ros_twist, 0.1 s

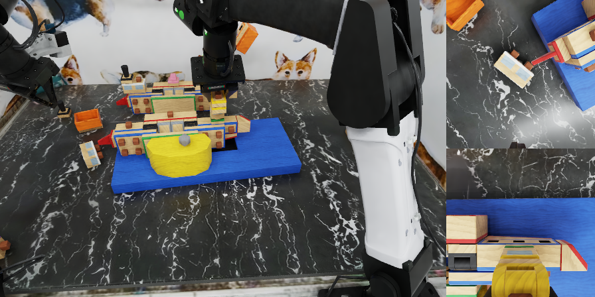R 394 -53 168, 37 4 -93, 9 -100 -1, 32. L 345 278 196, 27 -17 -95, -41 -91 5, 0. Camera -158 -35 505, 74 -4 -67, -6 -100 0

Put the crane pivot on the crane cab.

right_twist: {linear: {x: -0.025, y: -0.010, z: -0.053}, angular: {x: -0.09, y: 0.18, z: 0.01}}
right_gripper: {position: 0.000}
left_twist: {linear: {x: 0.000, y: 0.000, z: 0.000}, angular: {x: 0.00, y: 0.00, z: 0.00}}
left_gripper: {position: 0.000}
